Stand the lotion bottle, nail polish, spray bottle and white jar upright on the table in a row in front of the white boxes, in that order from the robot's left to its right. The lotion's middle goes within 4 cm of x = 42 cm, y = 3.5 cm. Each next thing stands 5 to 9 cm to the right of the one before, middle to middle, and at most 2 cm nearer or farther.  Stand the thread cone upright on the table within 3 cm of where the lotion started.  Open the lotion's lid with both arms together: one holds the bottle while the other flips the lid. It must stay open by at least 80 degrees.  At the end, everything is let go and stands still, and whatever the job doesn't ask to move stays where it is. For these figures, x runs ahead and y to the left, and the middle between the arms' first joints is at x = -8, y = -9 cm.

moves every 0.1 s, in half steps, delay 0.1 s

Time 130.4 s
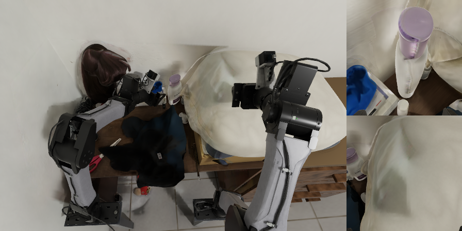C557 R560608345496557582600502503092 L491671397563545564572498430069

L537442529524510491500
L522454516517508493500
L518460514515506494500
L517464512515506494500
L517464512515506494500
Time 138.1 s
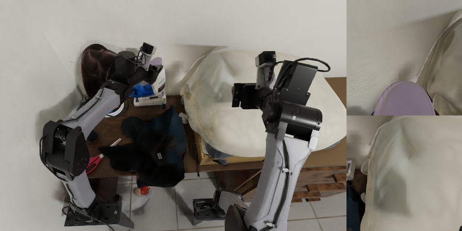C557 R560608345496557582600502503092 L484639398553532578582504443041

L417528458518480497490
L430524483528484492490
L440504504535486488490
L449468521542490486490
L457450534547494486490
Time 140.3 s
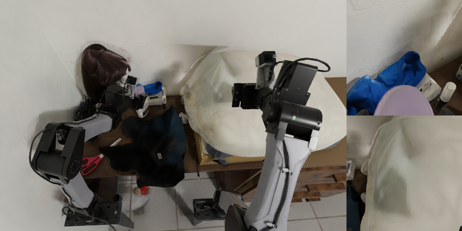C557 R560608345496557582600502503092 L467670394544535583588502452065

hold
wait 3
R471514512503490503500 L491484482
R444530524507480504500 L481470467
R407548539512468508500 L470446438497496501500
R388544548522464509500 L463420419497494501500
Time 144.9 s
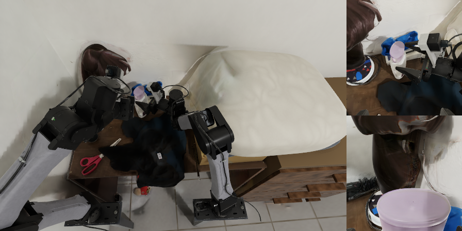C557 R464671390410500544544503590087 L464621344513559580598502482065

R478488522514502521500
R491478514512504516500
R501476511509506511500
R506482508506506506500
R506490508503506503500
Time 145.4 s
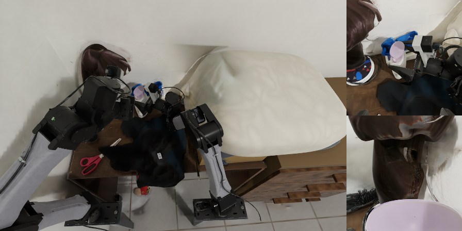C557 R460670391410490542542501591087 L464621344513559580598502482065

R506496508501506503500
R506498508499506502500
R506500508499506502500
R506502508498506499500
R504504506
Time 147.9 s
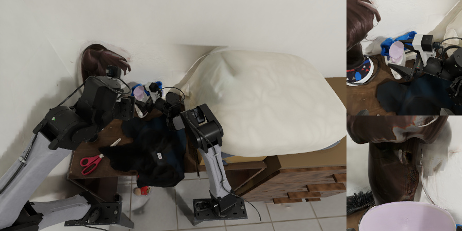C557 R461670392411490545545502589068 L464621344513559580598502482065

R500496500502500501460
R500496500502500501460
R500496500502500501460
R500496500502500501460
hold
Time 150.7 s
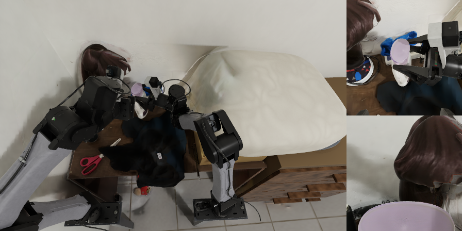C557 R463651376404493528528502596061 L464621344513559580598502482065

R496448417502470507490
R495444437506478508490
R495446456508484509490
R499446472510488509490
R500446479510492509490
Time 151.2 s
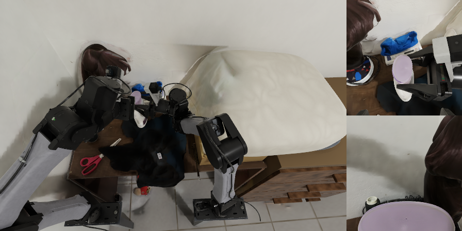C557 R462651367402494519518505598061 L464621344513559580598502482065

R500446479510492509490 L504506520500500500495
R500446481510494509490 L508512540500500500495
R501450484512494508490 L513528557500502500495
R500458487510496508490 L518546569
R498474493507498504490 L519552563
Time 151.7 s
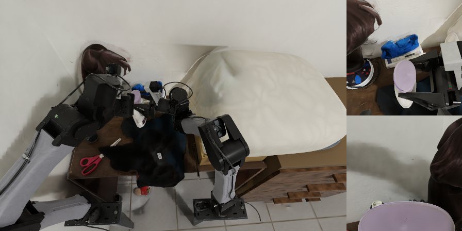C557 R463646365402490515515503599061 L464624349513559580598502483059

R498488499 L520542555
R497498503 L517520539
R498498506 L512508527
R500498506 L509504518
R500498506 L505506516
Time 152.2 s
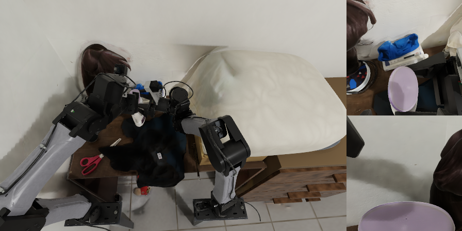C557 R462645364402489514514502599061 L466628354514558580598502481059

R499498504 L504510514
R499498504 L504510514
R499498504 L503510511
L502508507
L501504503
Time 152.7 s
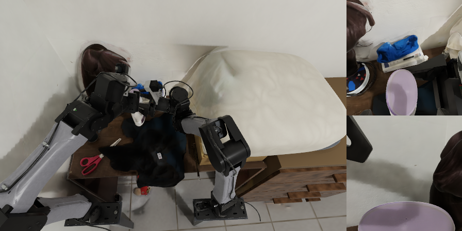C557 R462644365402489514514501599061 L466629356514559580598502481059

R499504502
R499506502
R499506502
R499506502
R499506502
R499504502
R501504503
R499504502
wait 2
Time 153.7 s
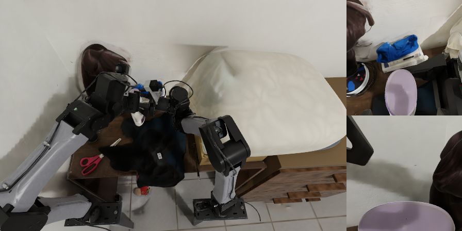C557 R462644365402489514514502599061 L466629356514559580598502481059

hold
L499516515486498504500
L499530529475498507500
L501536536471498505495
L498534527472498503495
L498524512480500502500
L498516508487500500500
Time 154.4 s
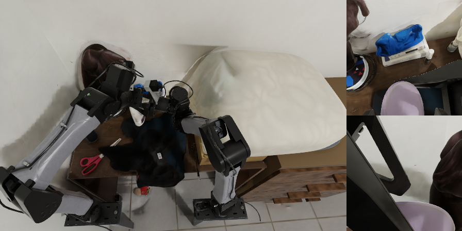C557 R462644365402489514514502599061 L467638364510570571598503483055

L497508501492500499500
L498502499
hold
L499496497
L499494497
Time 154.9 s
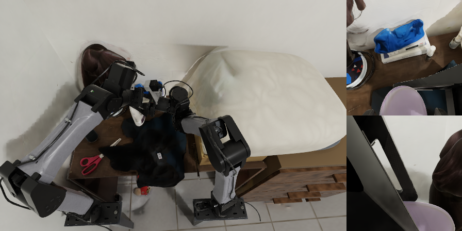C557 R462644365402489515515502599061 L467640365510572569598503483055

L499494497
L499494497
L499494497
L499492497
L499492497
L499492497
L499494497
L501496498
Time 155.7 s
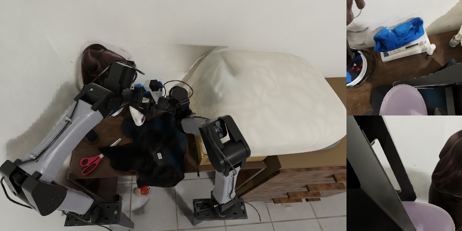C557 R462644365402489515515502599061 L467639365510572568598503482055

hold
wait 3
L500498500502500501480
L500498500502500501480
L500498500503500499489
L503498499503502499492
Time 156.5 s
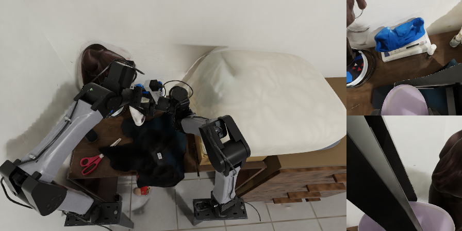C557 R462644365402489515515502599061 L467639365510572568598503483043

L503498499501502498492
L503498499501502498492
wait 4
L501496498502500488490
L501494498501500477490
L503492499500502466490
L503492499502502463490
L502490501501500452490
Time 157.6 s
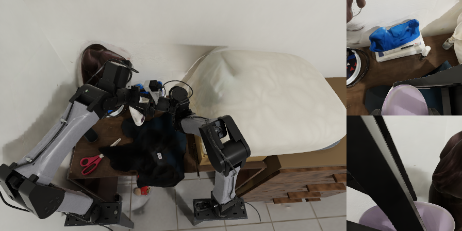C557 R462644365402489515515500599061 L466638364519571568598490483043

L504488501501500446490
R504502501 L503488503501498439490
R503502503 L503488503500498435490
R503502503 L503486505500498435490
R503502505 L503486505499496432490
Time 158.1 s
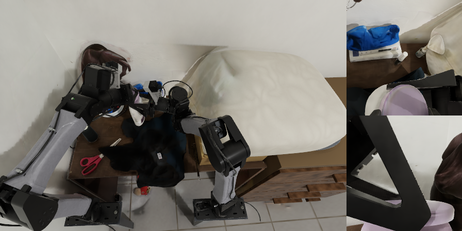C557 R462644364401490513513500599061 L465636364542560568588455484043

R503502505 L502488507499496432490
R503502505 L502486507499494432490
L502488507497494432490
L502488507497494432490
L500486506495494431490
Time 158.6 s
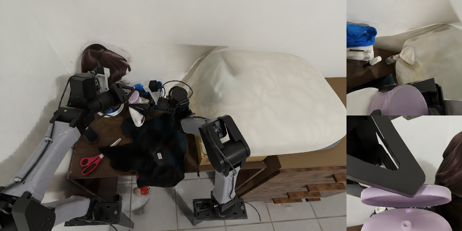C557 R462645364401490513513502599061 L463634364559540570564424489043

L500486506495496431490
L500486506494496429490
L501486504494494429490
L499486504492494428490
L497486503491494430490
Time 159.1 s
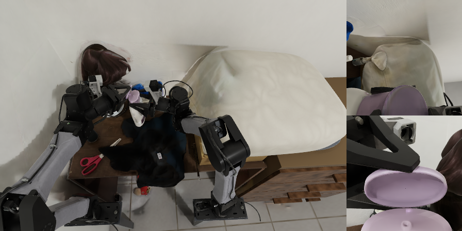C557 R462645365402490514514503599061 L461633365566516573529405494043

L495488503489494429490
L495488503488494427490
L497490503487494435490
R501502503 L494492506489494442490
L498492506490496459490
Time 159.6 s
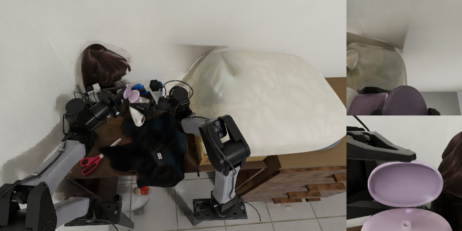C557 R462644364401489513513503599061 L458632365564496576495400499043

R501502504 L500492506493498470490
L501492504494498479490
L503492505495498482490
L503492503497498484514
L503492503496498486514
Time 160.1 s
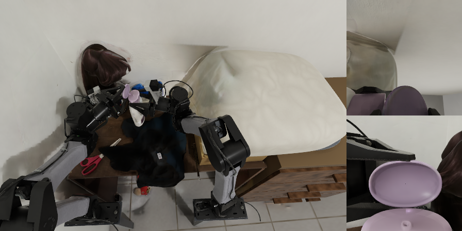C557 R462644365402489514514502599061 L457632366563492578486401502045

L504494501499500489511
R499504496 L509502499
R498504493494496500490 L509502497
R498504493494494500490 L509502497
R499504491494494498490 L508502496503504505500
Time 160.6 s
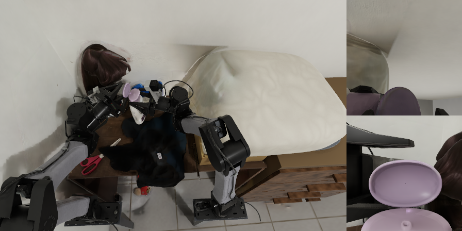C557 R462644366402489517517499599061 L457631367560489579480402502056

R499504491494494498490 L508504496501504504500
R499504491494494498490 L508504496
R499504491496494499490 L508504496
R498504493496496499490 L508504496
R496504492 L505502497
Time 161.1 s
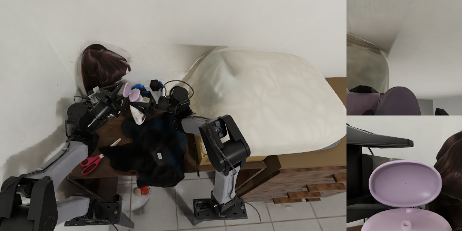C557 R463644366402489516516500599061 L457631367561489579480402502056

R496504492 L505502497
R496504492 L505504497
R497504495 L505502497
R497504495 L505502497
R497502495 L503502497
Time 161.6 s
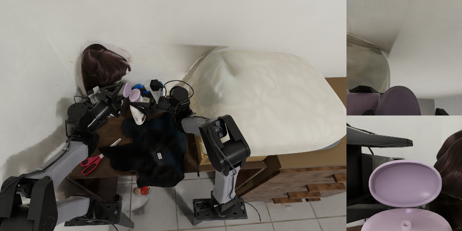C557 R463644366402489516516501599061 L457631367561490579481402502056

R497500495 L503500497
R497498495 L503498497
R497498495 L503498497
R497498495 L503498497
R497498495 L499498491
R497498495 L493498483
R497496495 L488500477
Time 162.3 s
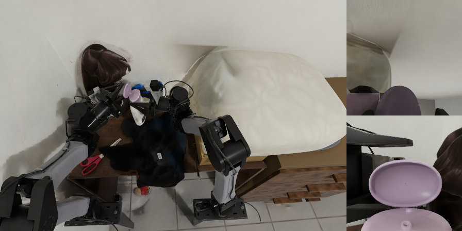C557 R463645366402490516516502599061 L457632367561491579482402503056

R497494497 L482498471
R498490499 L475494467
R499488502 L469494465504500501500
R501488504505502504490 L459498466504496508500
R503488505505504504490 L447502468504492514500
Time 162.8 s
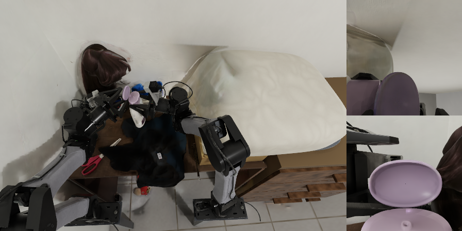C557 R462646364401491513513503599061 L457632360567490574483401502056

R505490516505510504490 L436514477505488529500
R508494526507518504490 L428530489503482541500
R510500539509530505490 L430546501504480554500
R513506550511540504490 L435552506505478563500
R515514564513552504490 L436546511509478570500
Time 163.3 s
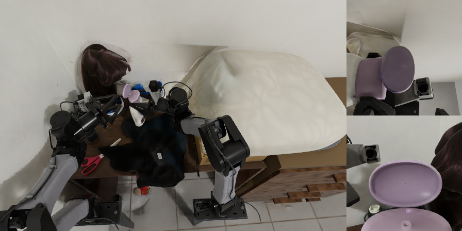C557 R462647367403491523523504597061 L451635353570501572507400494056

R518518575516560503490 L436538511512478573500
R523522585518568504490 L434538510513480576500
R527530593518574504490 L432544507513480578500
R530542594516580503490 L429548506510480579500
R531542592516582501490 L427546504511478581500
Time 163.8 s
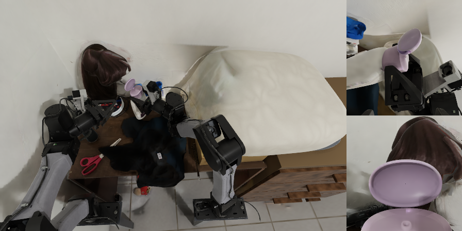C557 R463651378415490552553500585061 L448640353567518572542411483056

R528540581516580503490 L420542506511476583500
R525532573515578505490 L417542504511476583500
R509516562517570507490 L412542505510476585500
R495518553512564508490 L409542502510474587500
R478516543508552507490 L408540499510476587500
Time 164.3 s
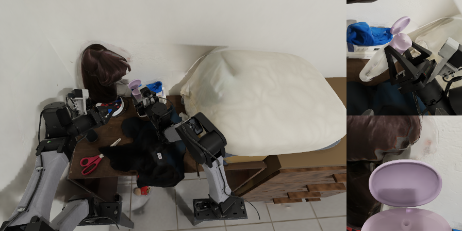C557 R462665389447493585585497553061 L443648351555537575577443472056

R467502538510544509490 L406534499510476587500
R459484531509536511490 L408530498508478587500
R453482523505530510490 L408528498506478584500
R459492516502522507490 L415522498506478573500
R465506512500518506490 L422516496503478562500
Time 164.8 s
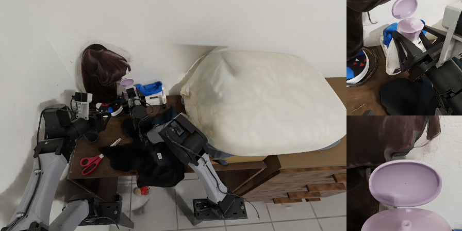C557 R450664392465489593594500535061 L435654351536549579593483468056

R479522512499512502490 L432510495500478544500
R486528512499508502490 L441510495498476531500
R494520513 L444508497495476522500
R498512514 L449508496494476517500
R498504512505502504490 L451508497493476515500
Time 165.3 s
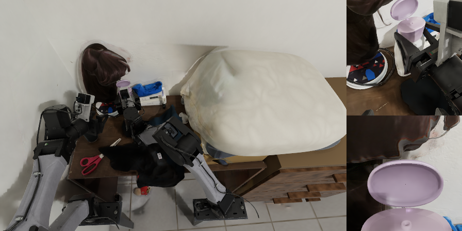C557 R448667392470492595595500530061 L433655351530551581594497467056

R496502511505502504490 L451508497494476513500
R496502511505500504490 L455506496494478511500
R497500510505500504490 L465500499497482510500
R501496504505500504490 L470496501499486508500
R501488503504500506490 L480494504501490504500
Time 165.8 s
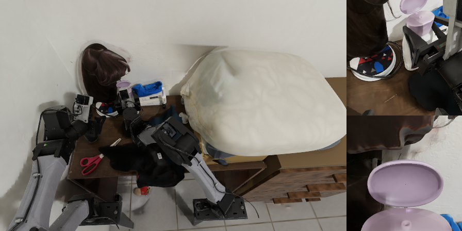C557 R447669393470492595595500530061 L429656350522555581596501474056

R501484503504500506490 L487496502501494503500
R501486503 L496498501
R502492501
hold
hold
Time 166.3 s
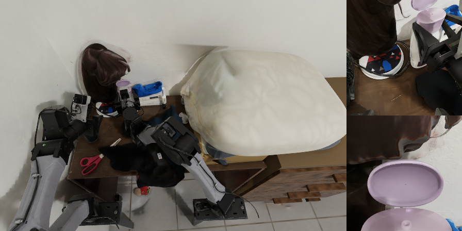C557 R447667393471489595595502530061 L427656350518555582597503477056

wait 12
R500508500
R500514500
R500536500496500494490
R500556500491500489490
R500576500487500483490
R501590498483500480490
R500578500485500482526
R500572500487500483526
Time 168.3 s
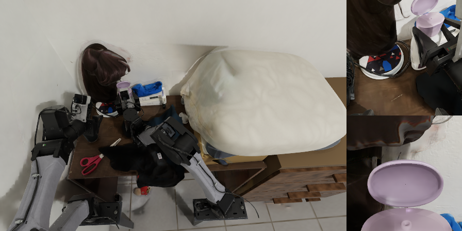C557 R447670393470490595595501530062 L427656350518555582597503477056

R502572501487500483523
R501572498487500483500
R501572498487500483500
R501572498485500482500
R506570481485500482500
R512562462487500483500
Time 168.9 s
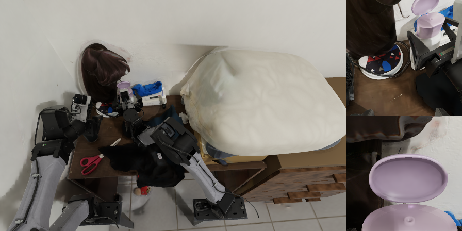C557 R448674392470493595595499530085 L427656350518555582597503476056

R519540447485498487500
R522506440486498491500
R538474449481496494500
R549444459476494496500
R573442482464490495490
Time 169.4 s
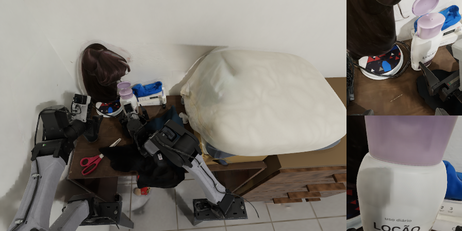C557 R454686382468512594594491533085 L427656350518555582597503476056

R590464495451486488490
R611486513440482483479
R618504513433478478484
R612514505430472477481
R604514496429468479489
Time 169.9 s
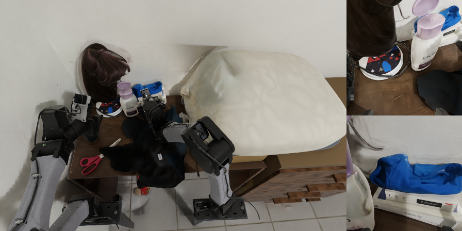C557 R478680387467542585592494539056 L427656350518554582597503476056

R589502497435466481494
R580490499440466483500
R551492498454468487500
R527504500463470490500
R495530503475476494500
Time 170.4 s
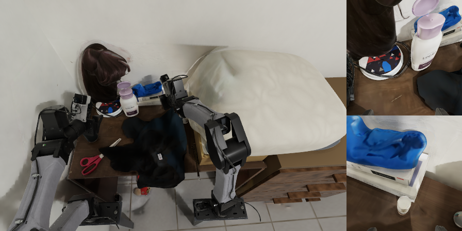C557 R496678395464567565588500548051 L427656350518554582597503476056

R477550507480480496500
R475536498488486498500
R482506498494490500500
R484482499499492502500
R484474499501492503500
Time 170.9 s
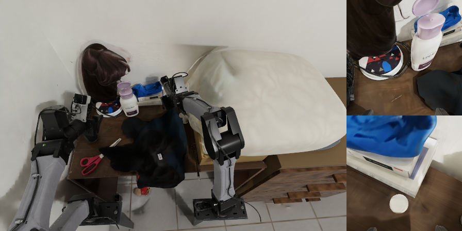C557 R496687396463574557585502552051 L427656350518554582597503476056

R484478497501492503500
R484482497499492502500
R486482498499492502500
R490488497
R496496494
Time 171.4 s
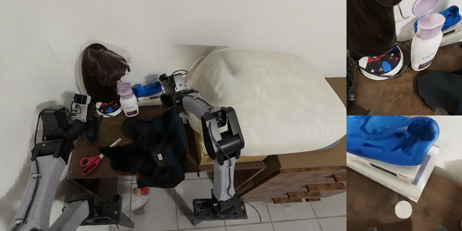C557 R494684397461573556583502555051 L427656350518554582597503476056

R500502494
hold
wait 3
R494510511
R489524520
R482538530
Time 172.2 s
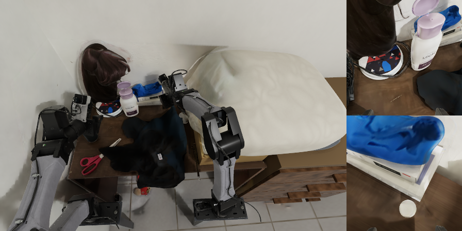C557 R493685396460574555583503556051 L427656350518555582597503476056

R479548539
R479542537
R482528536
R488510530508504502500
R491498527508504502500
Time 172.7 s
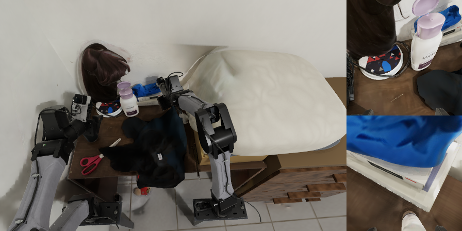C557 R490693399461576552582504557051 L427656350518555582597503476056

R494496523508504502500
R498498520506504502500
R498502518506504502500
R499504516504504501500
R499504515
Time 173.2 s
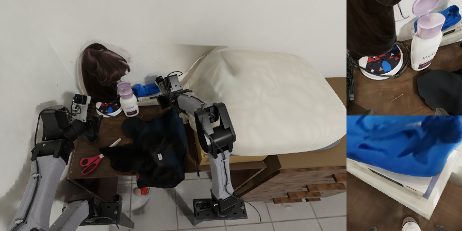C557 R489693401460575553582503557051 L427656350518555582597503476056

R502502513
R504498508
R504498506
R503498503
hold
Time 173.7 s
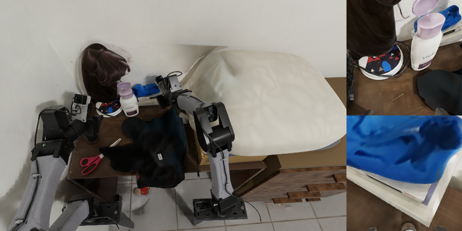C557 R489693402460574554582504556051 L427656350518555582597503476056

hold
hold
hold
hold
hold
R503502499500500500460
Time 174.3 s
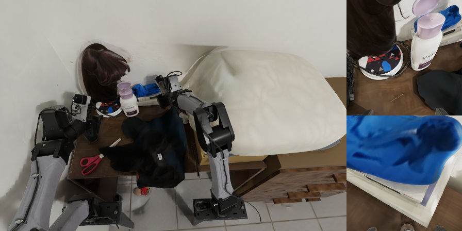C557 R489693402460574555583503556051 L427656350518555582597503476056

R503502499500500500460
R501502498500500500476
R501502498500500500490
R501502498500500500490
R501502498500500500490
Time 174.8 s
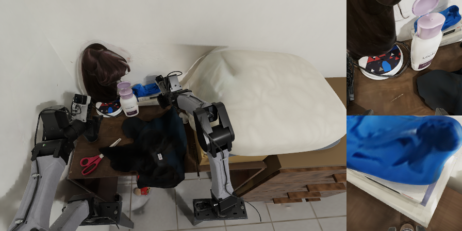C557 R489692403460573555583503556018 L427656350518555582597503476056

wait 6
R503502497
R501502496
R501502498
hold
hold
hold
R501502496
hold
hold
R501502496
hold
R503502497
R501502496
R501502496
hold
R501502496
R501502496
R501502496
R501502496
